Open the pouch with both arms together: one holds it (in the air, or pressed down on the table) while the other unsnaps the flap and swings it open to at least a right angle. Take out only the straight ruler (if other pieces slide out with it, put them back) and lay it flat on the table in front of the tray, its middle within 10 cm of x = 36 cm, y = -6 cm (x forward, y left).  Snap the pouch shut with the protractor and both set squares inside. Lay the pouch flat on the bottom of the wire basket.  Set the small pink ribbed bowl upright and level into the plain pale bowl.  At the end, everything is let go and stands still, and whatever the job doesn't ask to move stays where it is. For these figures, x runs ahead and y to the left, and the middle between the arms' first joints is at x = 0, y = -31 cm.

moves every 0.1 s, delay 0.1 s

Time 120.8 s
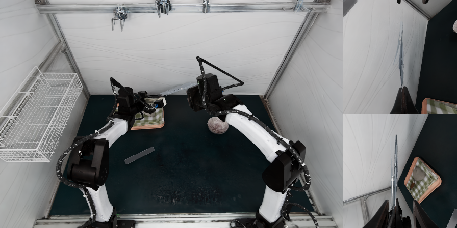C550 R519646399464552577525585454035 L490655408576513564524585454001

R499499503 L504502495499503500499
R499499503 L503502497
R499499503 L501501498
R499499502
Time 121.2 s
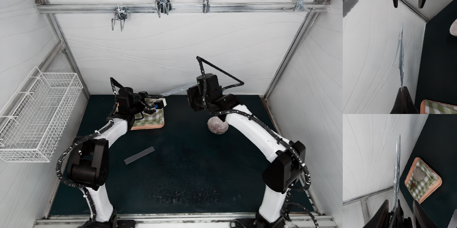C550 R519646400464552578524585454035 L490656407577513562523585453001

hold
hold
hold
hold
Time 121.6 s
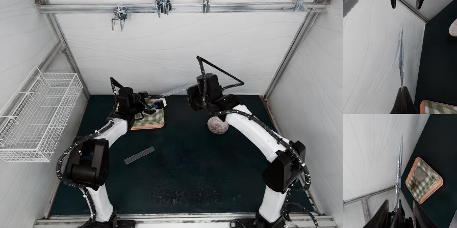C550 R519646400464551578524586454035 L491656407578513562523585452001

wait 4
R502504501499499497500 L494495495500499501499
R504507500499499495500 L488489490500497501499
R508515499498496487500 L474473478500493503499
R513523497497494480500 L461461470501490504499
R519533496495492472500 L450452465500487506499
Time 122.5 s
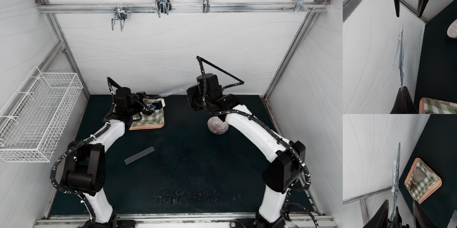C550 R519647399465553577528585455035 L487650402576514563524585453001

R525538496494490467500 L446452463499486507499
R529541496494489464500 L446461462496485508499
R531541495494489462500 L447465463494485508499
R531541494493487462500 L447463464494485508499
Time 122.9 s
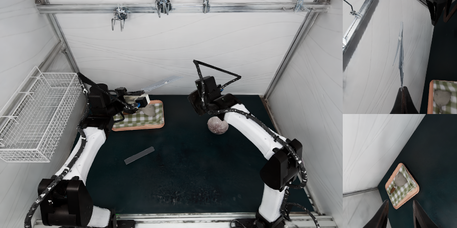C550 R525656399475564572553572455035 L470630389565514574525588461001

R531542493491486462500 L447461463494485508499
R532543493489485462500 L448461461494486507499
R533542493487484463500 L449463460493486507499
R532539492486483465500 L450465460492487506499
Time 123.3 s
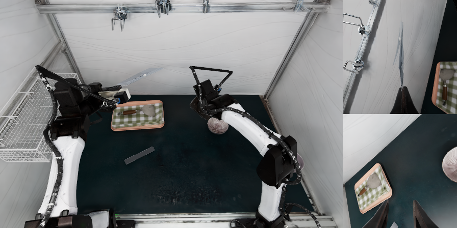C550 R532668398489575565579546460035 L452612376550517585526591466001

R532537492485482466500 L452466460492488506499
R533537491485481467496 L449477465492488506499
R532537491485481467500 L446490473491487506499
R530537493486483471500 L439510486489485505499
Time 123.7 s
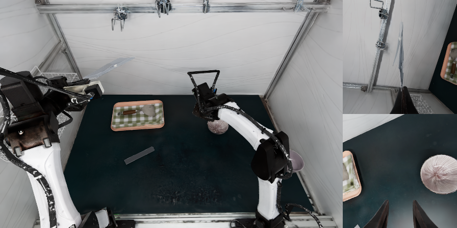C550 R539678397503583555594516470033 L433593362531519593523594474001

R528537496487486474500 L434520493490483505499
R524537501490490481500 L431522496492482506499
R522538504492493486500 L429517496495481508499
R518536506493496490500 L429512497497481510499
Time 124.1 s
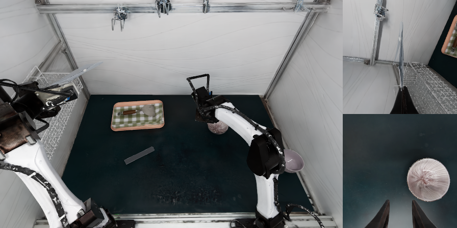C550 R545688397514586549598494482032 L411596357508526596523593473001

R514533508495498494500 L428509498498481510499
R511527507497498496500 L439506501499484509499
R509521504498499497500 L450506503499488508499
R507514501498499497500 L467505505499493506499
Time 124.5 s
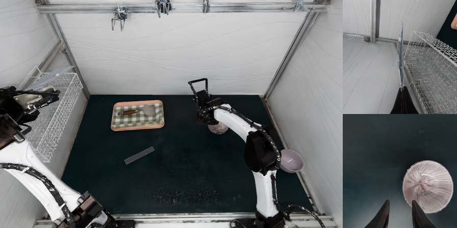C550 R548696400517587547598489485032 L393598354487528595521595475001

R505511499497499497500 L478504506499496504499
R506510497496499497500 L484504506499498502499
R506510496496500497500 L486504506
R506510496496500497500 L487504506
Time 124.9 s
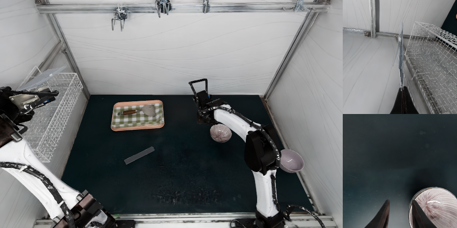C550 R548696401517586548598489485032 L389598354483528595518595476001

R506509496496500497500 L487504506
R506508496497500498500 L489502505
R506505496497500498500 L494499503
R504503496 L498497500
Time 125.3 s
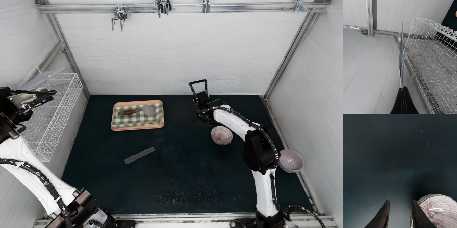C550 R549698401518587546598488486032 L386600356482529594519595474001

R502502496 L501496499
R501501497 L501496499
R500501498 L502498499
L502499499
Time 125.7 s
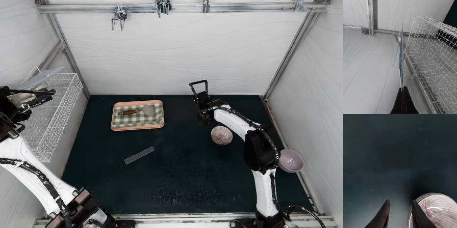C550 R550698400519587545598486486032 L386599356482528594518595475001

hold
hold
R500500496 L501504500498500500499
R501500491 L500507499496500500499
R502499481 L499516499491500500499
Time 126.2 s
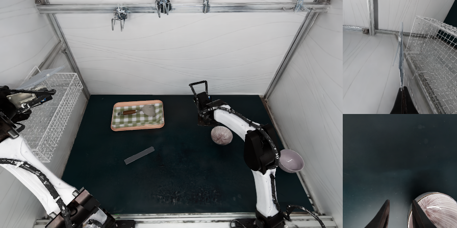C550 R550700399520588543598485486032 L386599356481528594517595475001

R501492475503499502500 L498525499486500499499
R500481473506499503500 L497535500482499498499
R496473475509499505500 L496542500481499497499
R494477484510500505500 L499541500484500496499
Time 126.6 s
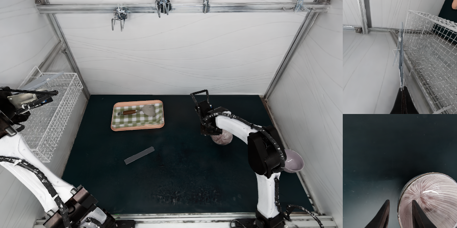C550 R554705388522590538597481488032 L384602355479536591515593466001

R496486489508501505500 L500537500488500497499
R497495501507501505500 L501534500491500497514
R498500508507501504500 L503532501493501497506
R496499513507501505500 L505521500495500499513
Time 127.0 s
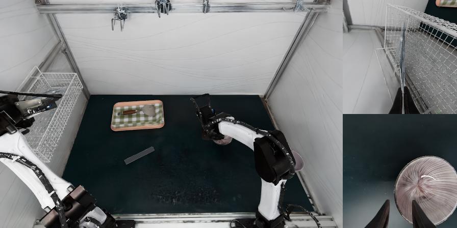C550 R555705383521589540598482489032 L383613355480547586518588456006

R496499515507501504500 L505515501495500501508
R497502516505501504500 L505513502494500501523
R500506515504501503500 L503515502493499500517
R500508512503500502500 L503518501492499500525
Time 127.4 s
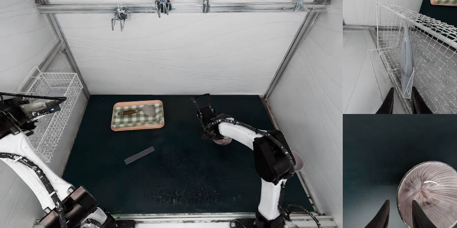C550 R554706385520588543598484487032 L384616356478550584517587453028

R499506509502500502500 L503521501491499499517
R497502507502500502500 L503524501490499498525
R497500507502500502500 L503525501489499497517
R497499506502500502500 L502526499488498496520
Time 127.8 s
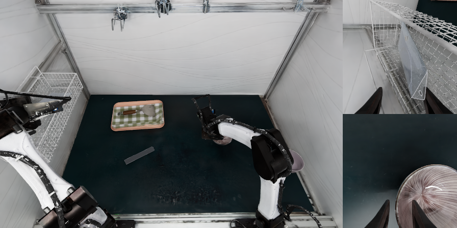C550 R555709387520588543598484487032 L384618356476553581515585449061

R497498506503500503500 L502527498487498496512
R497498506503500503468 L501524494486497496508
R497498506502500502468 L502519490485496496500
R497497504502500502488 L503514487485495497500
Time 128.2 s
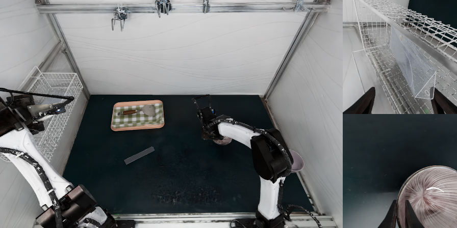C550 R555709387520587544598485487009 L383622356474560576517580442078

R498497503501500502495 L504515485484495496500
R498498503 L504517486485496496500
R498498503501500501495 L504518488487497495500
R498498503 L505518491489498495500
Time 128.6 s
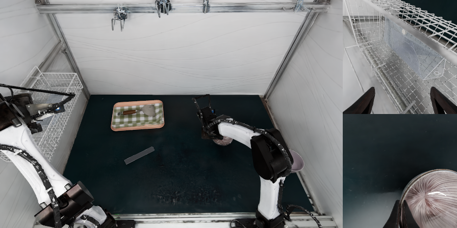C550 R555709387519587544598485487005 L383622353469566569519575436079

R498498503 L505516495492500495500
R498498503 L505514497493500496500
R498498503 L505513498494501496500
R498498503 L504512499495501496500
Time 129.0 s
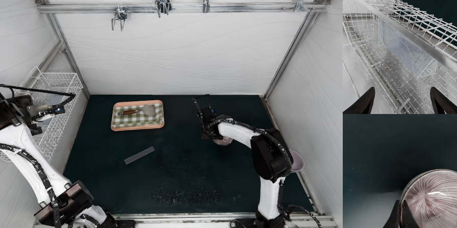C550 R555709387519587544598485487005 L383623351469569565521572433079

R498498502 L503510499496501497500
R498498502 L503506500498501498500
R498498502 L502503500
R498498502
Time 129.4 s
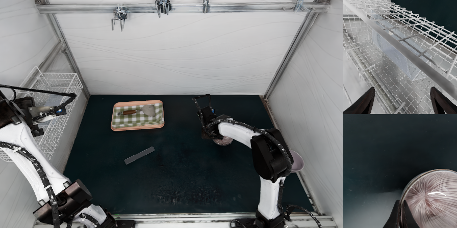C550 R555709388519588544598485487005 L384626351471573563522569431079

R499498502
R499498502
R499498501
R500498501
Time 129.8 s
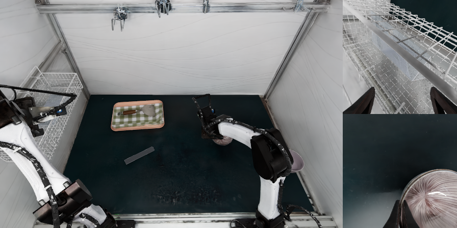C550 R554709388518588545598486487005 L384626351472573563522568431079

hold
R501499499
R502500498
R502500498
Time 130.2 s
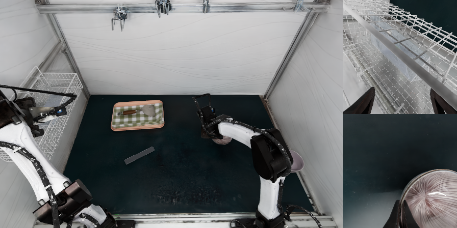C550 R554709389518587546598487487005 L384626351472573562522568430079

R502500498
R502500498 L500498500
R502500498
R502500498
R502500498
R501499499
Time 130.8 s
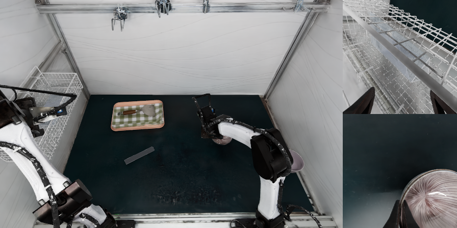C550 R554709388518587545598487487005 L384626351473573562522568430079

hold
hold
hold
hold
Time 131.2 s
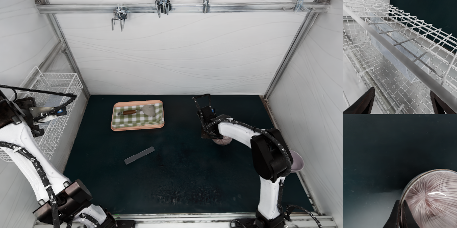C550 R554709388518588545598486487005 L384626351473573563522568430079

hold
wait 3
R501495500 L500495500
R501490499 L500491500
R508476496 L501481500502499500500
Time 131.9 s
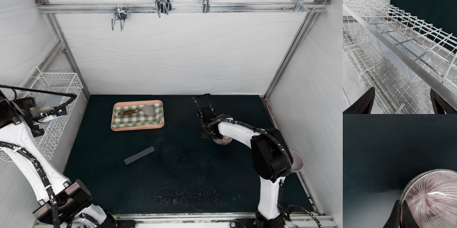C550 R554708388519587545598486487005 L384625351472572563522569431079

R514463493500501501496 L502478501503499499500
R529447487501503501496 L505473502510500497500
R542433483502505501496 L508469502516500496500
R554434477502506501496 L510465502522500495500
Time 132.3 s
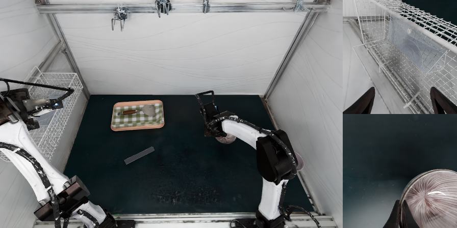C550 R559700386521588544598485484005 L384615352470565570518576437079

R560442471500505501496 L512454503528500498500
R567465465498505500496 L511457504526500499500
R570485460496505500496 L508463505522500500500
R572501456494504500496 L501477507514500499500
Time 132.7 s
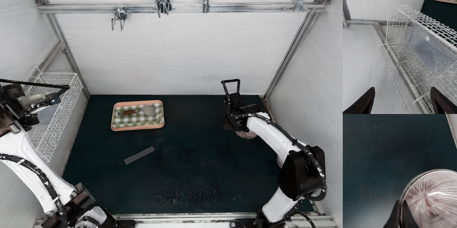C550 R580681380525585546595487472005 L388604351471548583519588456079

R571506459495504501496 L496491507508499497500
R568504463497503501496 L495498505504499497500
R567502466499502502496 L495501503502498497500
R560503471501500502496 L496501502501498498500
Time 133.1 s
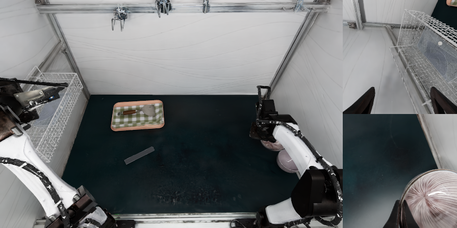C550 R607682366532587537590484460005 L389600352471541587518591463079

R555506476502499502496 L496501501
R541511483502497502496 L496502501
R532514489503496502496 L497502501
R518512496504494501496 L498502500
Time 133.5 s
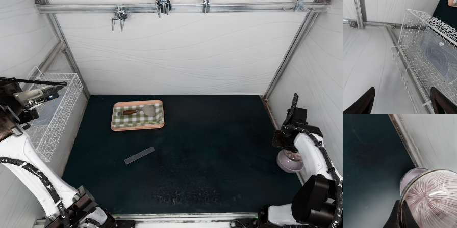C550 R628684355535588532586483453005 L389600353471540587520591464079

R511508501505494501496 L498501500
R503502506506494501496
R499499508507494501496
R497499507506495501496
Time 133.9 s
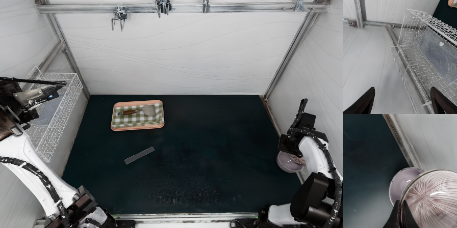C550 R632687353534589532587483454005 L388600353471540587521591464079

R496499505505496501496
R496498504505496501496
R496499504505496501496
R497498504504497501496
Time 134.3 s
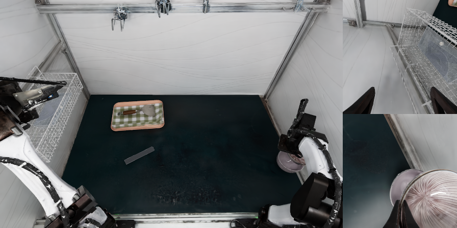C550 R632688354533588534588484455005 L388600353471540587521591464079

R499498504503498501496
R499499503
hold
hold
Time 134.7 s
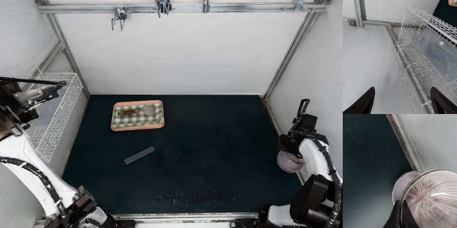C550 R632687355532587537589486457005 L388600353471541587521591464079

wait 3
R499503499498500501496
R497506500497500502496
R496515499496500502496
R494523499495501503496
R495532499495501503495
R496536500496501503496
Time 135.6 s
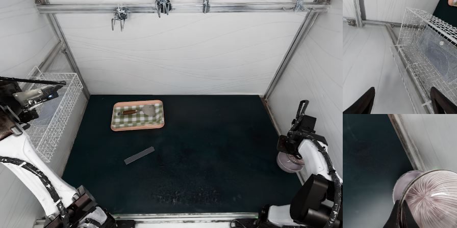C550 R631690354531588536589486457005 L388600353471541586521591464079

R498531502
R500525505
R501517508
R501513508
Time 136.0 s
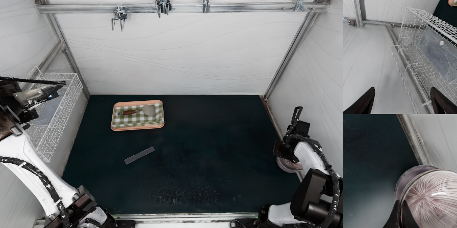C550 R630698353529590533589486457005 L388600353471541587521591464079

R500510505
R499508503
R498508501
R498508501
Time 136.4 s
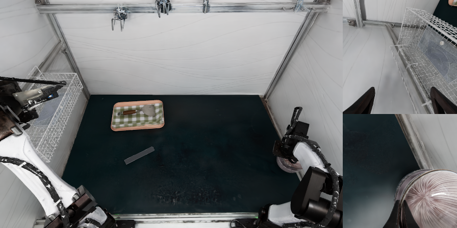C550 R631699355530589535589486457005 L388600353471541587520591464079

R498508500
R497508500
R497507500
R498504500
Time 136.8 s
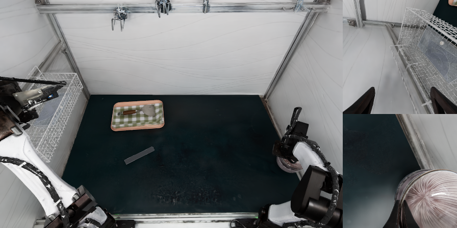C550 R631700355530589534589487457005 L388600353471541587520591464079

R499502500
hold
hold
R500500499500500500514
R500501499500500500510
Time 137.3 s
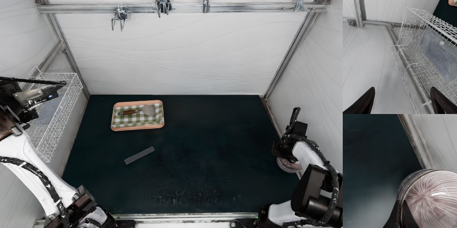C550 R631701355529589534589487457006 L388600353471541587520591464079

R499499498500500500507
R498498496
R495491493
R493485490
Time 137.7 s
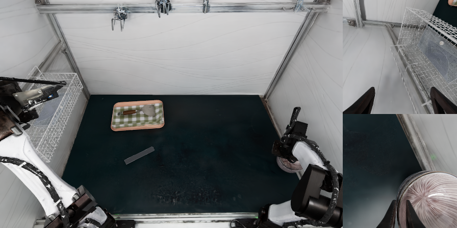C550 R631701355530589535589487457015 L388600353471541587521591464079

R489472486499500500506
R488462483499500500506
R487454481499500500511
R486454477498501500507
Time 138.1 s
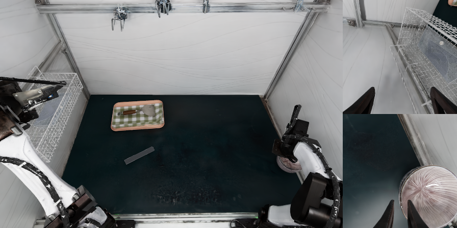C550 R628693354530588536590488457021 L388600353471541586521591464079

R487466477496501501507
R489477478495501502500
R493489482494501502500
R495495486495501501500
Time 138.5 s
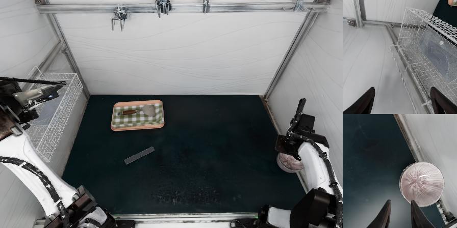C550 R625682350530588537590488457029 L388600353471541586521591464079

R497496489497501500500
R498495492
R499494493
R499494494
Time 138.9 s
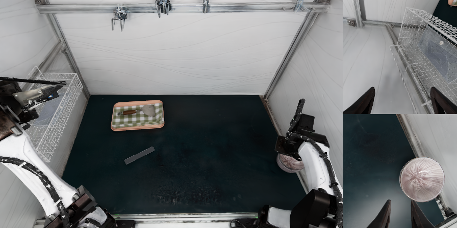C550 R624683349529589534589487457029 L388600353471541586521591464079

R500495495
R500496498
R500498499
hold
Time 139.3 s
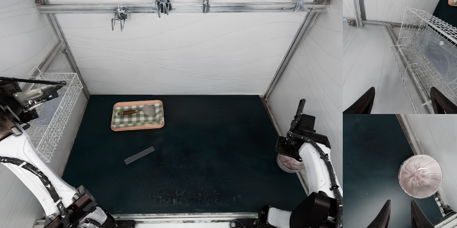C550 R624681347530589534589487457029 L388600353471541586521591464079

hold
hold
hold
hold
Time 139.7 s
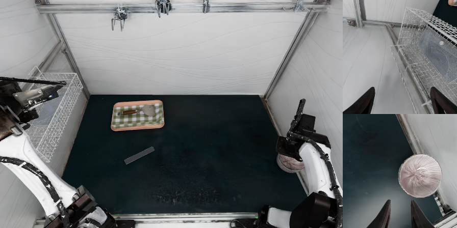C550 R624681347530589533589487457029 L388600353471541586521591464079

hold
hold
hold
hold
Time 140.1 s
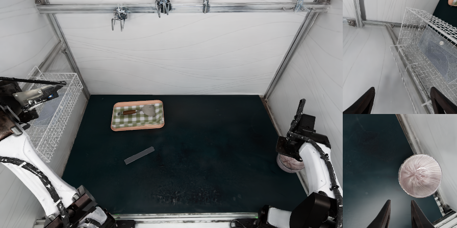C550 R624681347530589533589487457029 L388600353471541586521591464079

hold
hold
hold
hold
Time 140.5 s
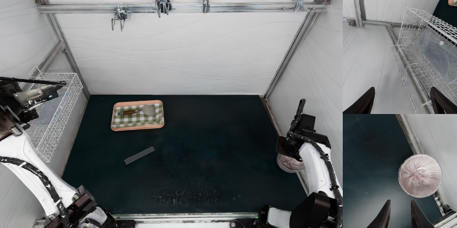C550 R624681347530589533589487457029 L388600353471541586521591464079

done
